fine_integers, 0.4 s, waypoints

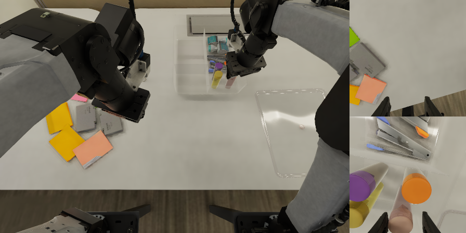R 445 -171 74, 13 4 -99, 21 -98 -1, 43. L 268 130 162, 15 -5 -99, -35 -94 0, 43. Camera 82 27 541, 41 1 -91, 0 -100 -1
44542,-17050,7358,-30931,-3343,-2135,4316,26831,13042,16230,30573,-5534,2410,4286

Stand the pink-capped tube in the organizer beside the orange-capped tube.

42265,-17482,15290,-31000,-3491,-1684,4370,26838,13056,16228,30572,-5539,2412,4388
